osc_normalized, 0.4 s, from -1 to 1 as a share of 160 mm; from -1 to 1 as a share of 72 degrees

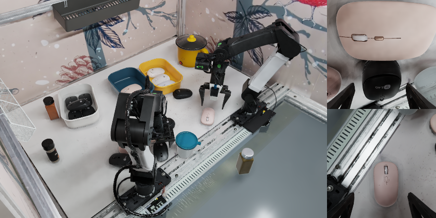R 95 -153 78, -26 40 -88, 83 55 0, 86. L 100 152 33, -7 -8 -99, -56 -82 11, 80. Camera -421 578 859, 55 -48 -68, -66 -75 -1

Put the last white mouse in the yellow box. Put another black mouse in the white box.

[0.000, 0.000, 0.000, 0.000, 0.000, 0.000, -0.82, -0.058, 0.069, -0.076, 0.028, 0.028, 0.003, 0.05]
